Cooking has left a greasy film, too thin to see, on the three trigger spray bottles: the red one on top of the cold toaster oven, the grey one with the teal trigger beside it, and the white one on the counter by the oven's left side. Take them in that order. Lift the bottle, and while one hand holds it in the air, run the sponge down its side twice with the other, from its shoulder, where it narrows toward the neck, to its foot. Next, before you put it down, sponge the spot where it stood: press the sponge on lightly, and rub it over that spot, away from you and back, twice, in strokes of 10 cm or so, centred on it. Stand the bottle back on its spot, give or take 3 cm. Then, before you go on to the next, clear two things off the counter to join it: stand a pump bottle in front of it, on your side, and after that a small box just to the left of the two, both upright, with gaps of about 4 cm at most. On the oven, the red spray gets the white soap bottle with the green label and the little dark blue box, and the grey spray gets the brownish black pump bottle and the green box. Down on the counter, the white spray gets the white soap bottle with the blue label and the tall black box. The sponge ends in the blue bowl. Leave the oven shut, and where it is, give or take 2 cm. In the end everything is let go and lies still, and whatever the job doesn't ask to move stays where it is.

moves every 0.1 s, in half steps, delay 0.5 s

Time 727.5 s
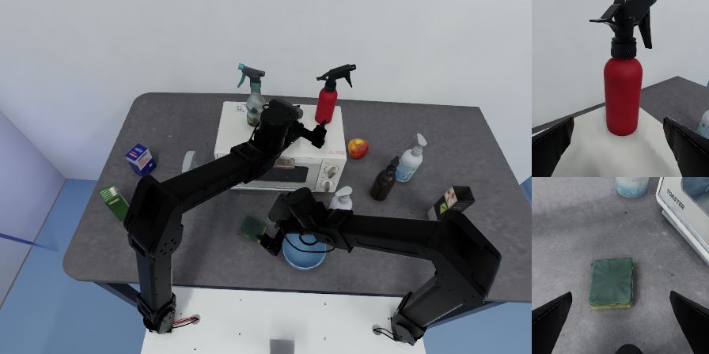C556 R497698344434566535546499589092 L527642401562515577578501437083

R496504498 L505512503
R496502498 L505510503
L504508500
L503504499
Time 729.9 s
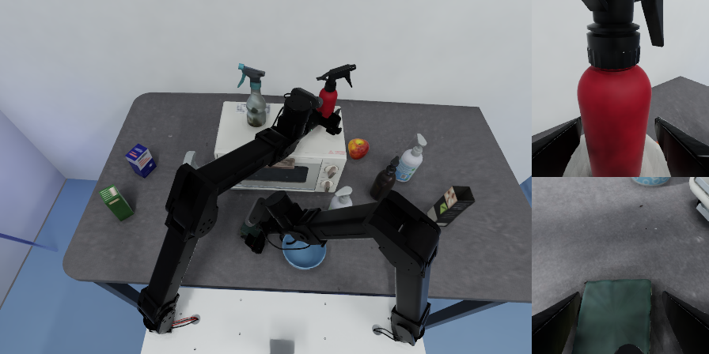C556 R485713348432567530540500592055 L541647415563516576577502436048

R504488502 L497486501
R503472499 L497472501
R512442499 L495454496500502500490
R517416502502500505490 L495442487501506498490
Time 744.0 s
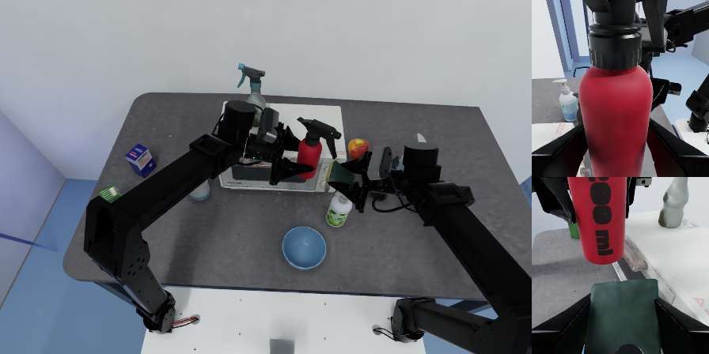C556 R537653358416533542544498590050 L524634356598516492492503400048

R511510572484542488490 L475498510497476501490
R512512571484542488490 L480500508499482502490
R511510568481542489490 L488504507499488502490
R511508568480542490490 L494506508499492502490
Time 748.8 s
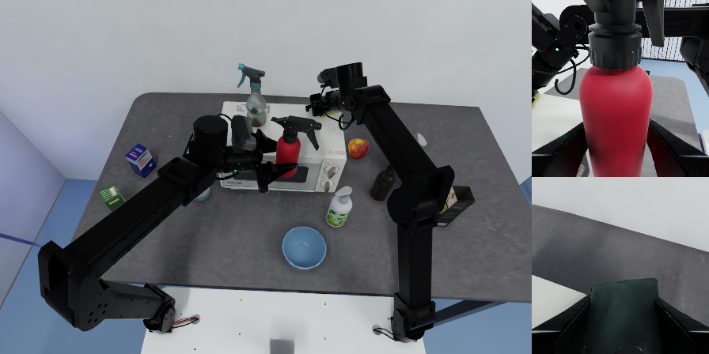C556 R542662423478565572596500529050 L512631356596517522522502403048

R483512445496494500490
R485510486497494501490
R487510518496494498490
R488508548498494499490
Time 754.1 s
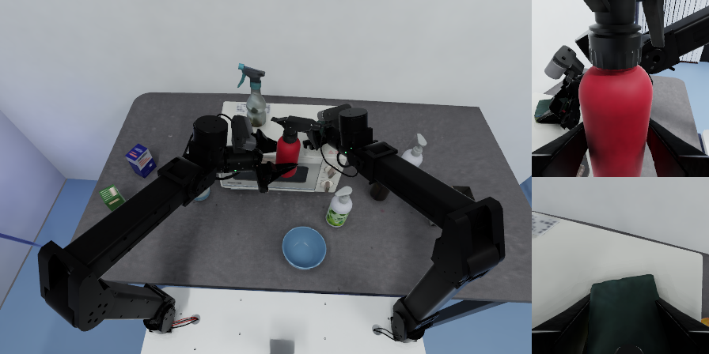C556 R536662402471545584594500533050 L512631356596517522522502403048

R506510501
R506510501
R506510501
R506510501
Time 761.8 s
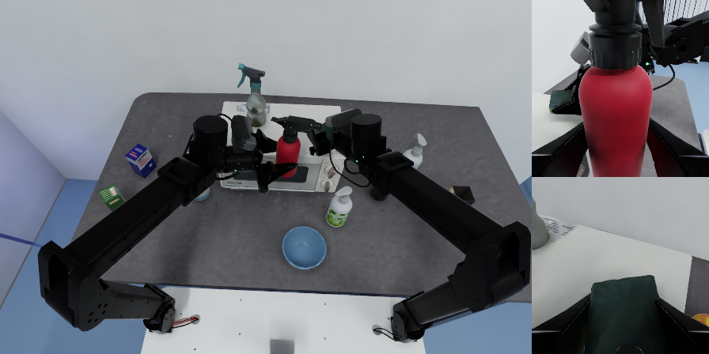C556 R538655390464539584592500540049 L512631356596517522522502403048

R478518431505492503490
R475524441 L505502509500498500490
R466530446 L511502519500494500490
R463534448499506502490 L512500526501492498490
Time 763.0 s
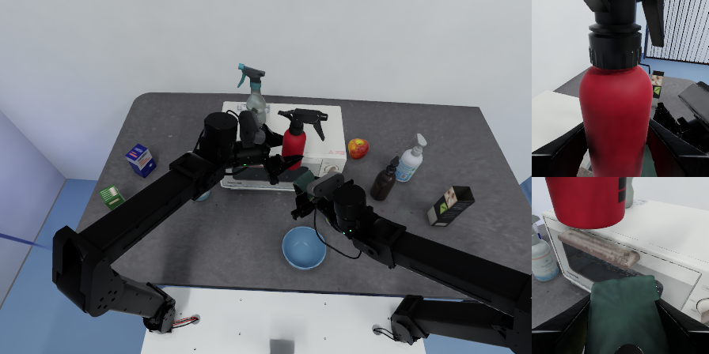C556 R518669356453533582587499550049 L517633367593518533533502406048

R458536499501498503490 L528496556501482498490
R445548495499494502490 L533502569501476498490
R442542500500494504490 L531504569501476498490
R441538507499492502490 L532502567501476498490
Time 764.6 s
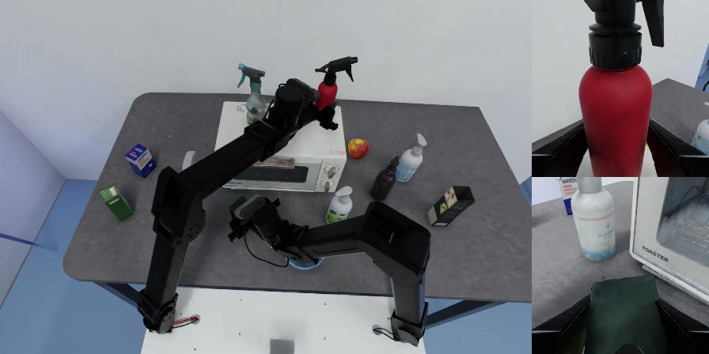C556 R475700357439541568575500567049 L539638412566516573574502433048

R491526500 L505518509
R497524501 L504516506
R501524498 L502516505
R503522499 L503520504
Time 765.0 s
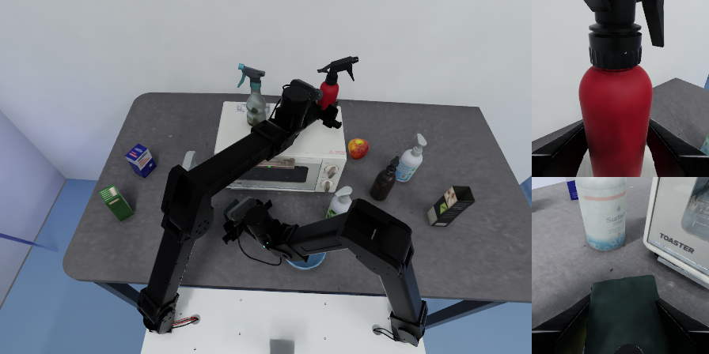C556 R473706357439544566573499568049 L540642414564517575576502435048

R503522499 L501520503
R504524497 L501518503
R504520497 L502512505
R505514498 L502506505
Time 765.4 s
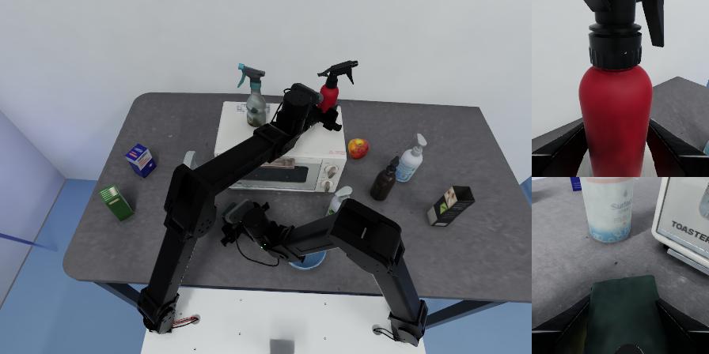C556 R471710357438544565573500569049 L540644414564516575576502435048

R505512498 L500506504
R505512498 L501508503
R505512498 L501506503
R506514496 L500506504
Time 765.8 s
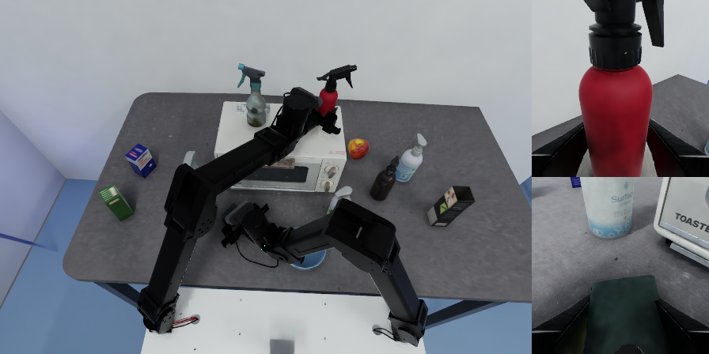C556 R471712358438544565572500569049 L540647414564516575576502435048

R504510497 L501506503
R503506499 L499506502
R503506499 L499506502
R503506499 L499506502
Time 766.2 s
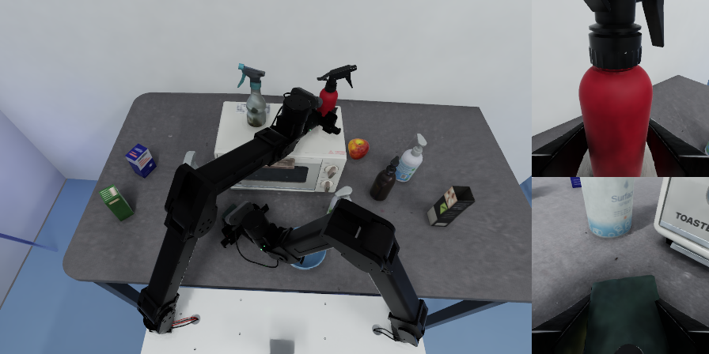C556 R471712358438544565572500569049 L540647414564516575576502435048

R503506499 L500506500
R501506498 L500506500
R501504498 L500506500
R503504499 L500504500
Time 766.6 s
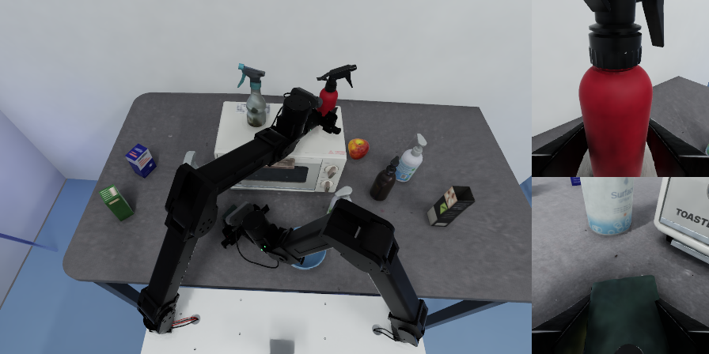C556 R471713357438544565572500569049 L541647415564515576576502435048

R503506499 L500504500
R503504499 L500506500
R503504499 L500504500
R501504498 L500504500
R501504498 L500504500
R503504499 L500504500
R503504499
R503504499
R501504498
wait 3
R503502499498500499522
R503502499498500499522
R501502498498500499517
R496502494
R496502494
R496502494
R496502494
R501488489
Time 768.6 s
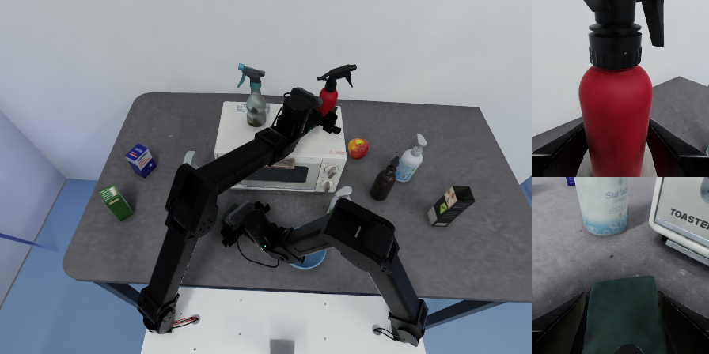C556 R472713358439544566574500568069 L541647415564515576576502435048

R508474484
R520454481 L500502500500498500515
R531434486 L500502500500498500515
R543424494505506507500 L500500500500500500512
R552426499506508510500 L503478499504502495500
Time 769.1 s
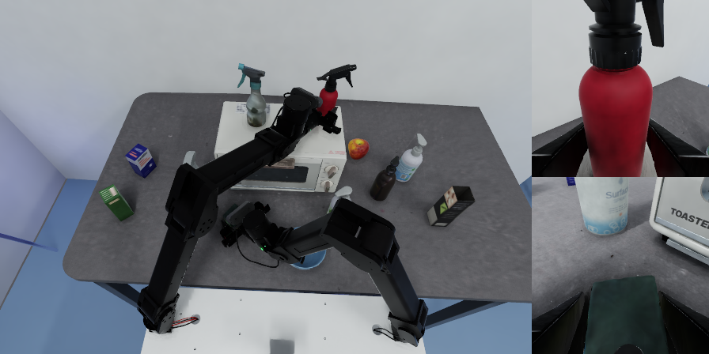C556 R472713357439546565573500568070 L541647415564515576576502435048

R554436500506508510500 L503470499507500495500
R558444504508510511505 L501474498505500494500
R560446505507510512505 L501480498
R563450504509510513500 L501488498
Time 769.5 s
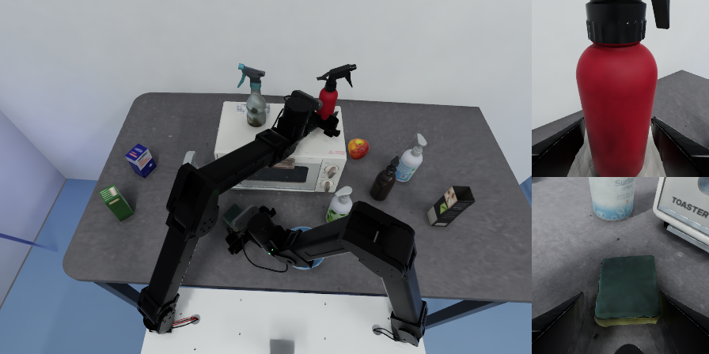C556 R481707349440552561571498570070 L540651415562520576577502436062

R563450504511510514505 L494496490
R562452501513510515505 L486496482
R561450503514510518500 L484492479
R562452501515510519505 L476492471
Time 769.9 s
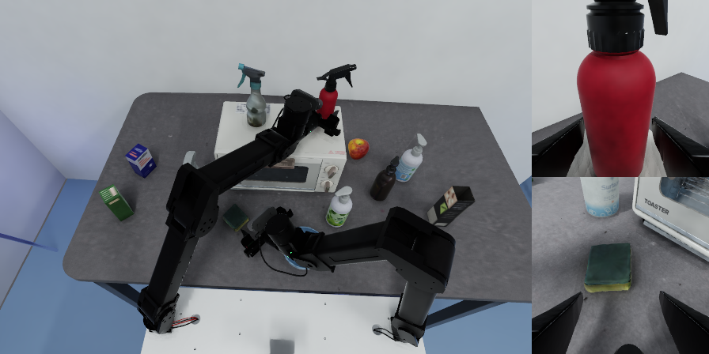C556 R494703346443553562573498569074 L540648415563516576577502436062

R560452500516510517505 L468492464
R561454499516510517500 L466490461
R563454499516510517505 L452492466496498505500
R565456499516512517505 L442496469492496507500
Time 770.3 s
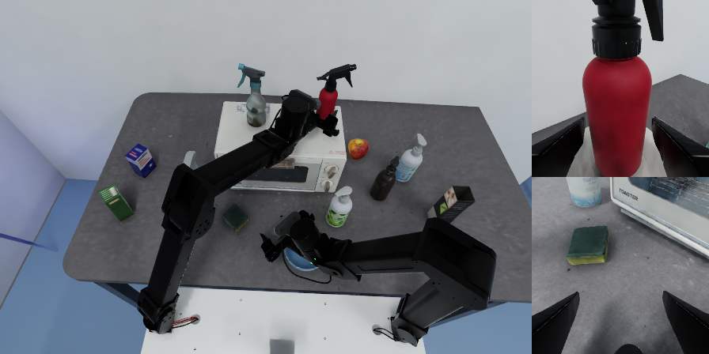C556 R506701342444552565575498566079 L538647412563516576577502436062

R564456496517512515500 L433502474488494510500
R564458500517510515500 L429510476485492513500
R564458505515508514500 L426514477482490514500
R562458506516506512500 L425514476482490514500
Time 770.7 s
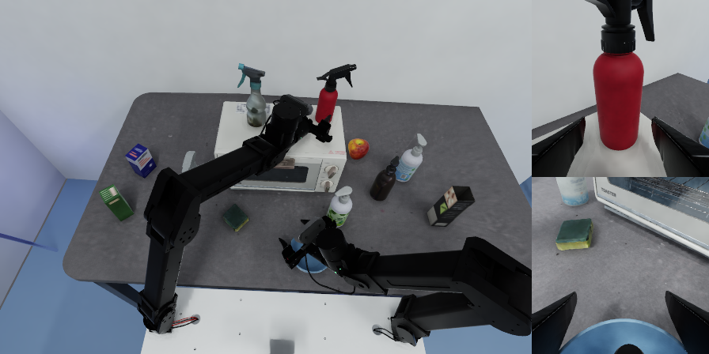C556 R522699338444546569577499563086 L530645404562518576577502437062

R537462507513504511500 L450514484488494510500
R536466513513502509500 L450514484487492509500
R546460520516502512500 L437516478484488510500
R552458521517500511500 L423510476483486512500
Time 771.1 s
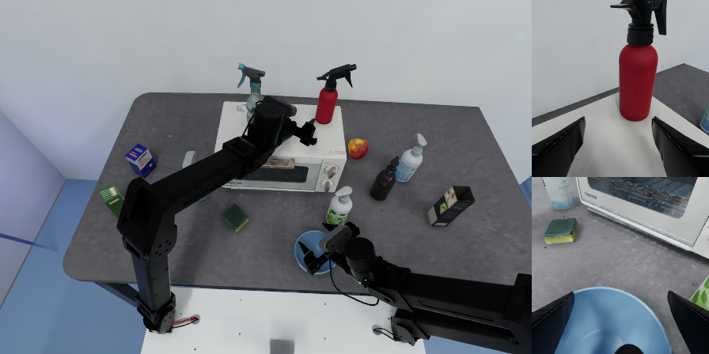C556 R535696336445541573580499560088 L517644399557528577580502440062

R529460514516498508500 L447508485488490507500
R529460519516496508500 L450512489487492509500
R540458526518498509500 L444514486485490508500
R540456528519496507500 L442508487487490509500
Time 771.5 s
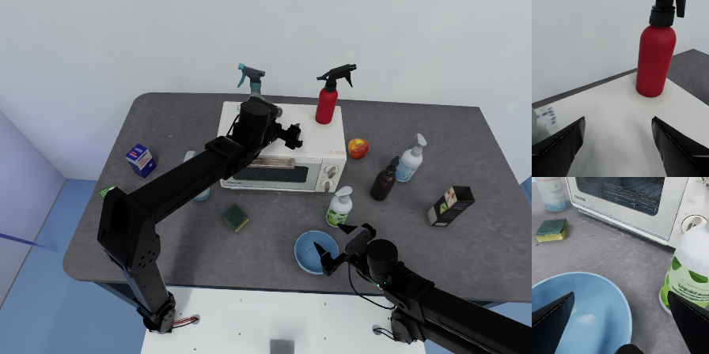C556 R543696336445539574581500559088 L508645396552536577583502444062

R532456527520494505500 L456508490490494506500
R529454527522494504500 L468510493491496505500
R524452529523496502500 L477506493494496504500
R520454528523498502500 L483504494494498504500
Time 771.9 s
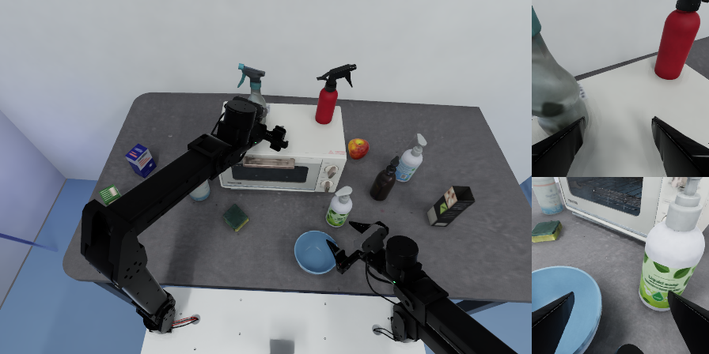C556 R551695338443537574580502560088 L497645393545544578586502449062

R517456524522500500500 L487502496
R517458524522500500500 L490502497
R519460525521500499500 L495500497
R519460525521500499500
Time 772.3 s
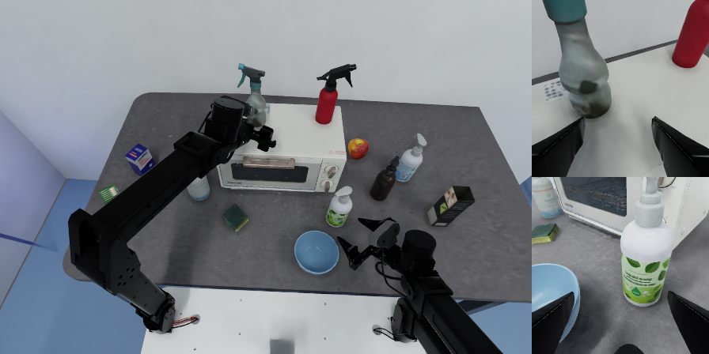C556 R556694340439535571577505564088 L490645392541549577588501452062

R519460525521500497500 L496502498
R515462523520500496500
R512462521520502496500
R509466518518502495500
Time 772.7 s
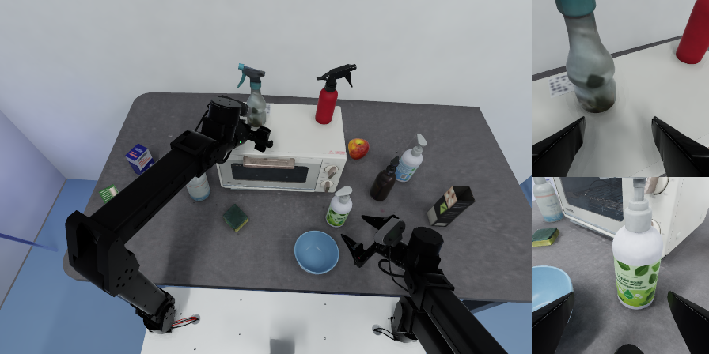C556 R558693341437532571576506565088 L489645392541550576588501453062

R509468518518504495500
R509468518517504497500
R509468518517504497500
R506476514512504497500
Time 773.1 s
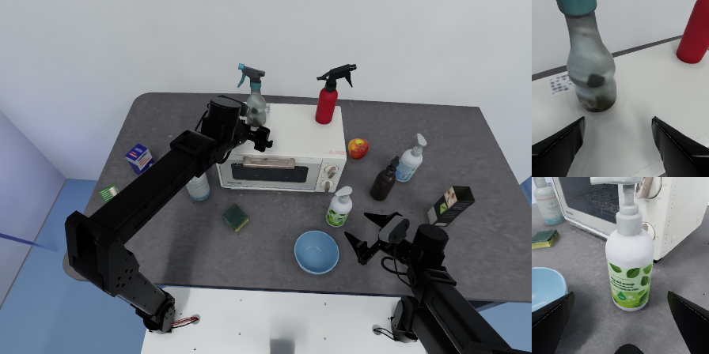C556 R560693342436531570575505566088 L489645392540550576588501453062

R505486509507502499500
R505494504
R502496501
hold
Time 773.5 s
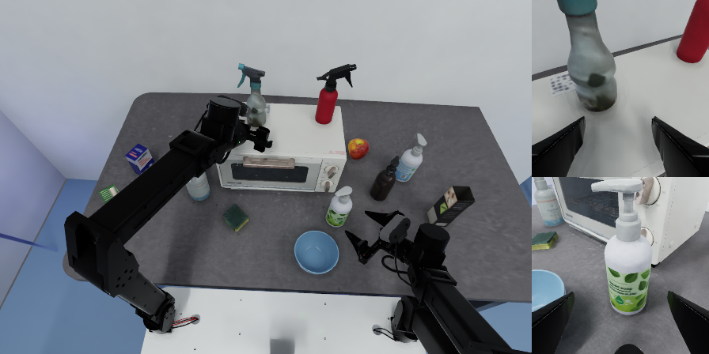C556 R560690344437528572575501566088 L489646392540550576588501452062

hold
hold
hold
R491504509500498500500
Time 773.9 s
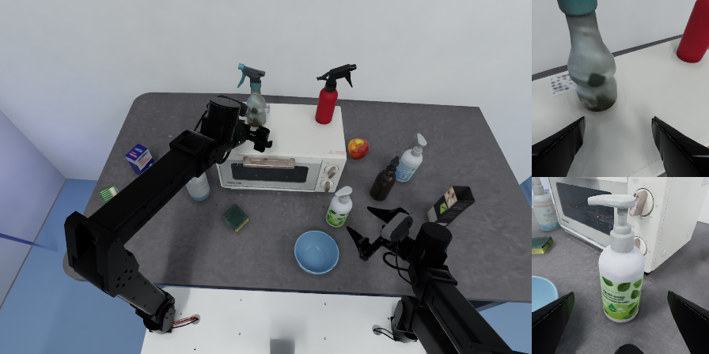C556 R561688345437526573576499565088 L488646392540550576588501452062

R482508518500494500500
R480508528503492499500
R480504532505488498500
R475506537505488498500
R466508537505488498500
R464510538505494498500
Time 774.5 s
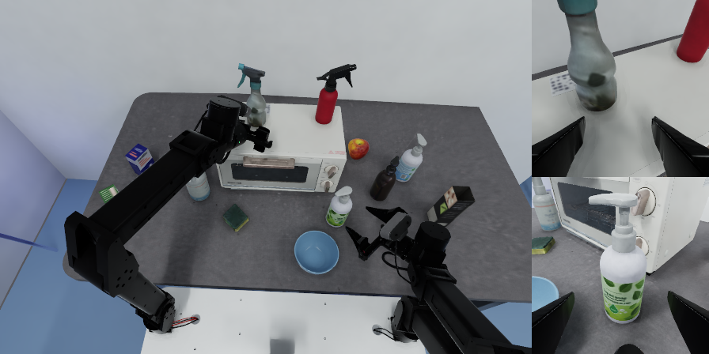C556 R558690346435527571574501568088 L488646392540551576588501452062

R465510541
R473508533
R481506526
R493504514500504500460
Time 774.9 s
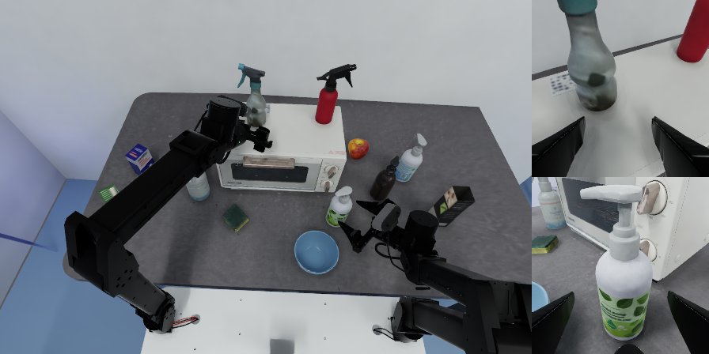C556 R552693353429527565568500574088 L488646392540551576588501452062

R499502506500502500460
R502502501500502500460
R500502500500502500460
R500502500500502500460
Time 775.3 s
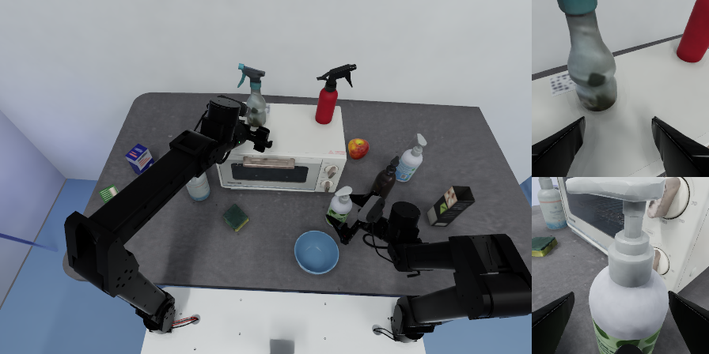C556 R547694358429526565567499574081 L488646392540551576588501452062

R503502499500502500460
R503488499
R500472500
R498436499503502499490
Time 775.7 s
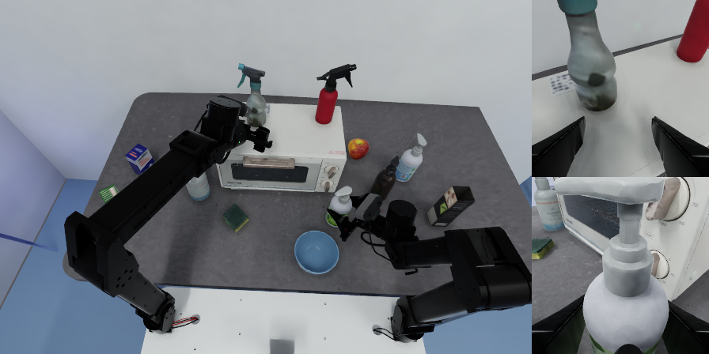C556 R547694359429526566568499574057 L488646392540551576588501452062

R495404502504504500490
R491384500504512502490
R488382497499520502490
R489378499499524502490
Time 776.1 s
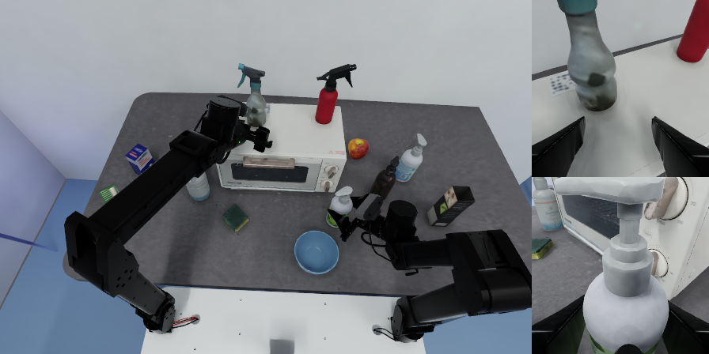C556 R547693358430528566569501573057 L488646392540551576588501452062

R491374505499526502490
R491380518499526502490
R491384527501526503490
R494410535503522504490
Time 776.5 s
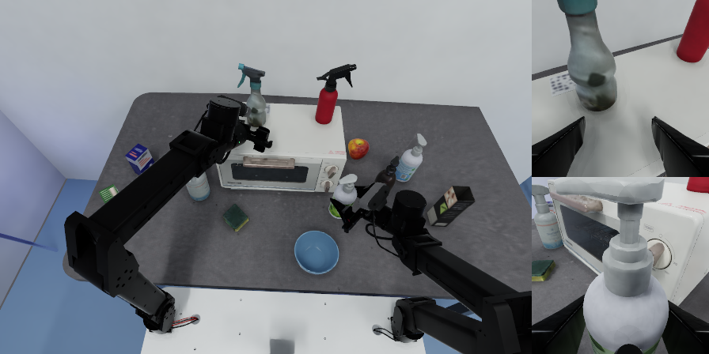C556 R546673358435527571574499568057 L488646392540551576588501452062

R495428538505516503490
R498454526505510503490
R499466511507504504490
R499474502507500504490
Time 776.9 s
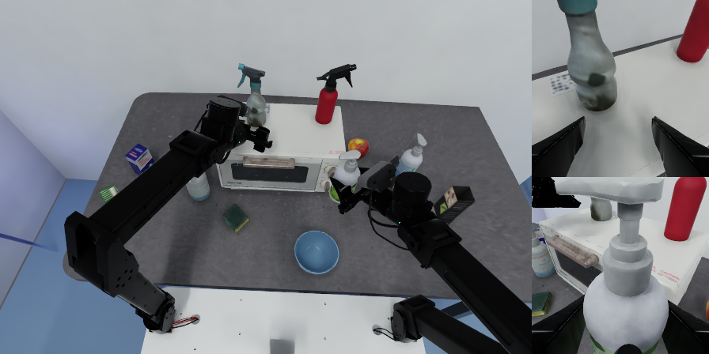C556 R543652360447529580583499556057 L488646392540551576588501452062

R499472502507500504490
R498470504507500504490
R498470504509500504490
R498478504507500504490
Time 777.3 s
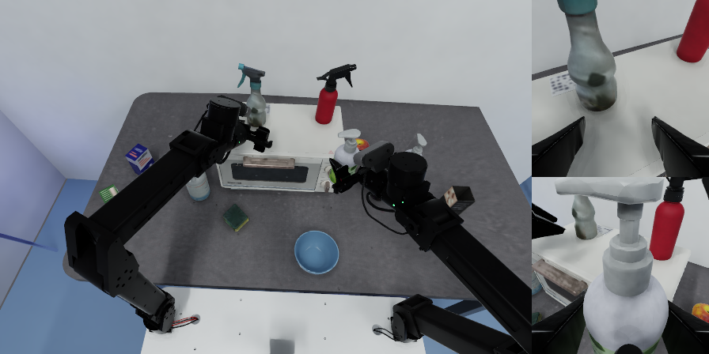C556 R543646365453530583587500549057 L488646392540551576588501452062

R499486502
R500490500
R500494500
R500496500
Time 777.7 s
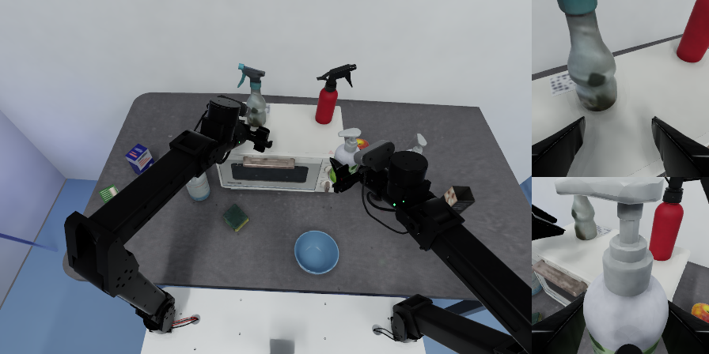C556 R543645365453529583587500549057 L488646392540551576588501452062

hold
hold
hold
R496488513500502500490
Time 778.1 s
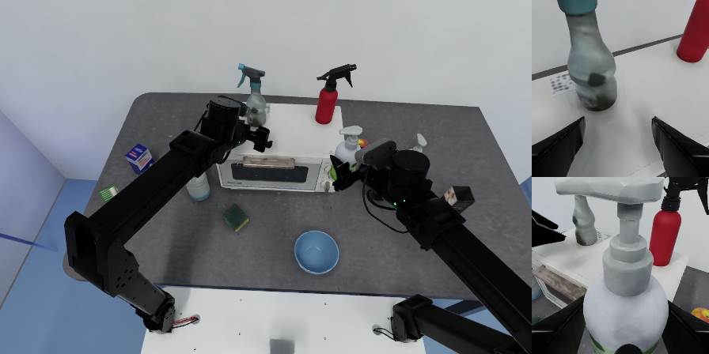C556 R543643365453527584587499549057 L488646392540551576588501452062

R493476528500506500490
R491476549500510500490
R493486564498514499490
R495492560498514499490
R494494562500512500490
R493496570500512500490
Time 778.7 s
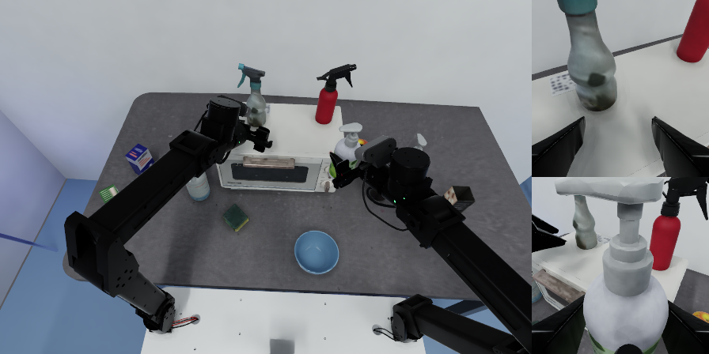C556 R541640368453525584587500549057 L488646392540551576588501452062

R493500577500512500490
R498496572500514500490
R499488562500512500490
R499490544501508498490
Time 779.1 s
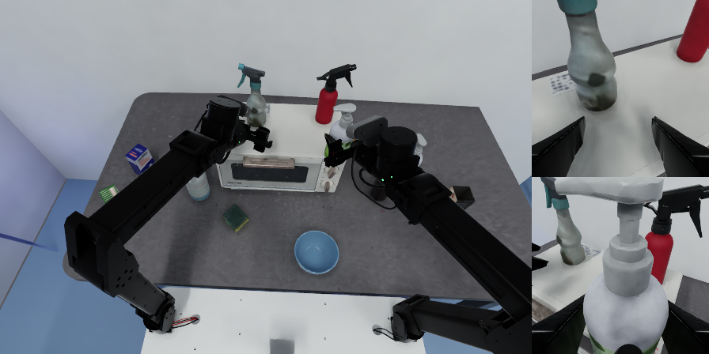C556 R539637379459526587590500543057 L488646392540551576588501452062

R502512528499506497490
R504532520496506498490
R504534515
R504528511
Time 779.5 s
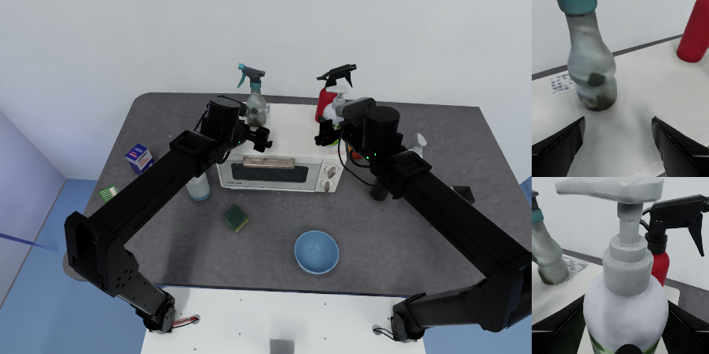C556 R537635394465525590593500537057 L488646392540551576588501452062

R505524507
R505522504
R505526504
R503526504
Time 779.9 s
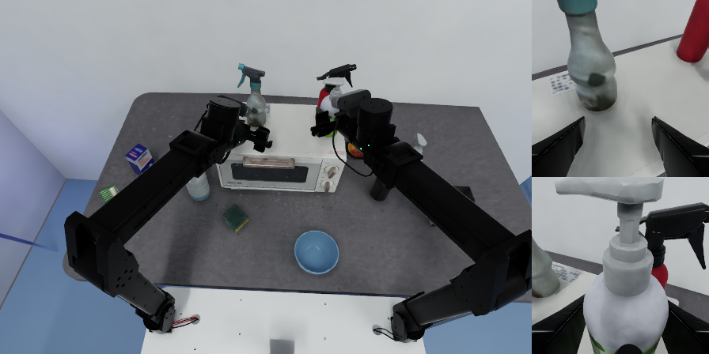C556 R537638397466526591594500535057 L488646392540551576588501452062

R503526504
R504522502
R504518502
R504514502
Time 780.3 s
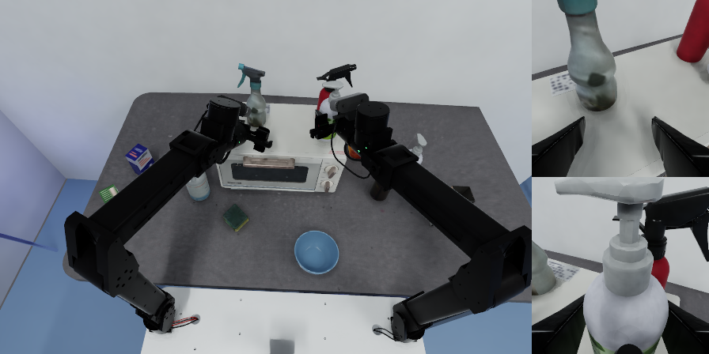C556 R537641397467526591594500535057 L488646392540551576588501452062

R504510502
R505510503
R505512503
R504510502
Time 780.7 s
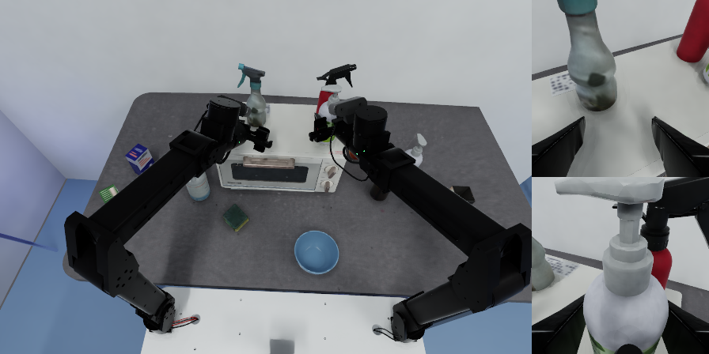C556 R537643398467526591594500535057 L488646392540551576588501452062

R502508501
hold
hold
R500502500500500500517
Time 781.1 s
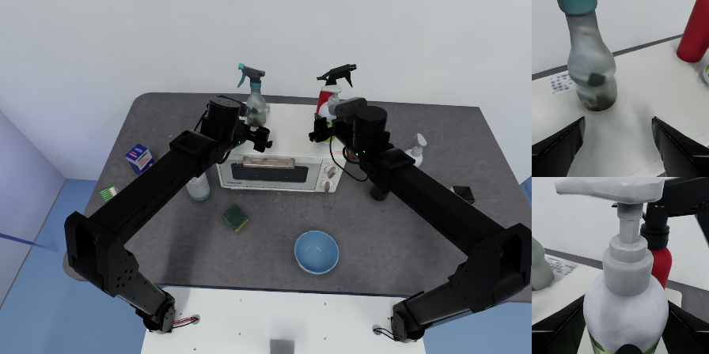C556 R537644398467526591594500534057 L488646392540551576588501452062

R500502500500500500517
R500504500500500500514
R502514496
R502514496495500497500
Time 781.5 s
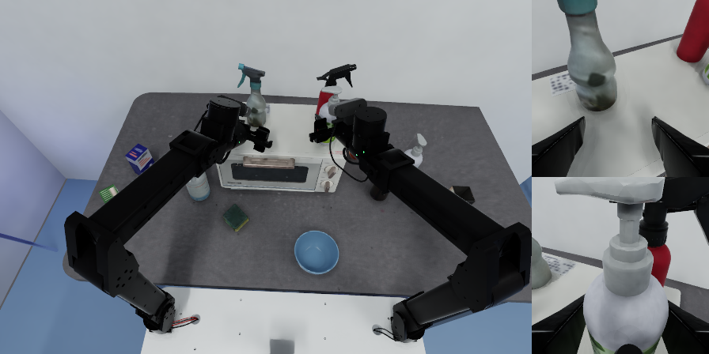C556 R537644398467526591594500534057 L488646392540551576588501452062

R501512498
R501508498
R505500485 L484504501
R510494471 L469508500
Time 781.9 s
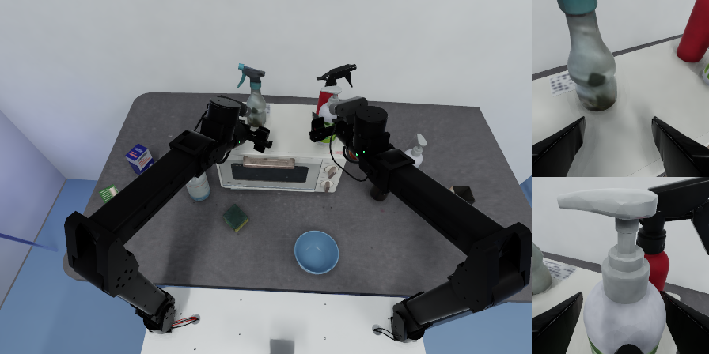C556 R537642398467524592594500534072 L488646392540551576588501452062

R512488461 L446510500
R515488456 L436510500
R511492463 L446508500
R510504461495500497500 L448508501
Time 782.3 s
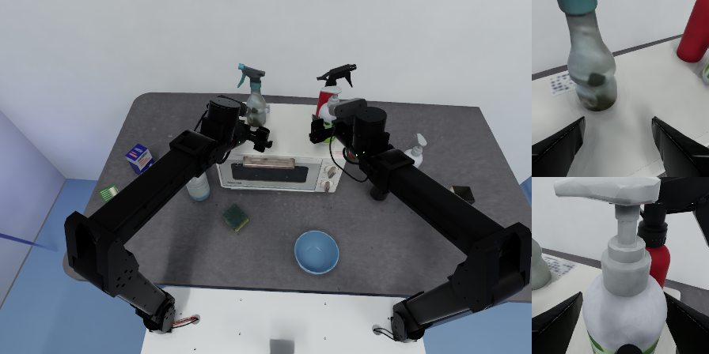C556 R538644397468526591594500534072 L488646391540551576588501452062

R511516450491500496500 L441510502
R513520442488502497500 L430512501
R507512463494502499500 L460506500
R506526465490502497488 L460504500504502500506
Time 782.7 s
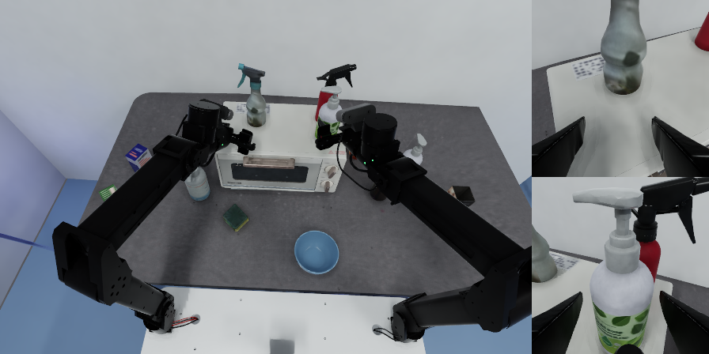C556 R541641390468525591594500533072 L476649391539551576589501454062

R507542454485502495488 L446508500504502500506
R508550442480502495493 L428510501
R505534462487502496500 L458506499
R507534463487502496485 L461506499
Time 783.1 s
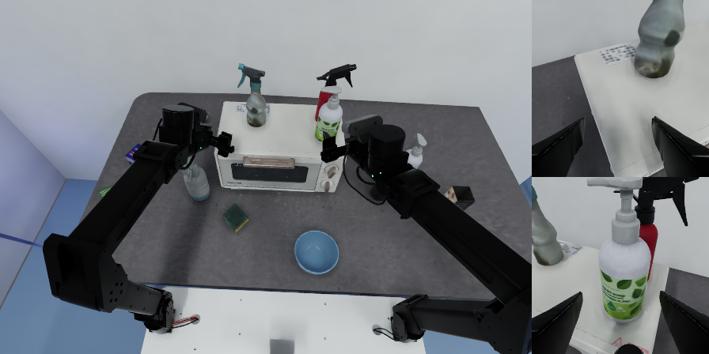C556 R543643380469531590595499533070 L463652391540551576588501453063

R508540453484502497485 L446510500
R510550443480504495492 L428514501
R507534463487504496500 L458510499
R508534461487504496484 L462512497502506501507
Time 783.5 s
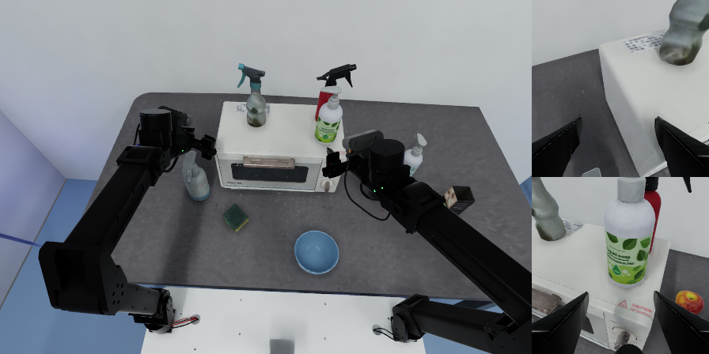C556 R544650371471539587595499532061 L453653391539551577589501455067

R509538451484502497484 L448518497502506501507
R511548441480502495492 L432524498
R508532461487502496500 L461514499
R508532461487504496484 L463516498
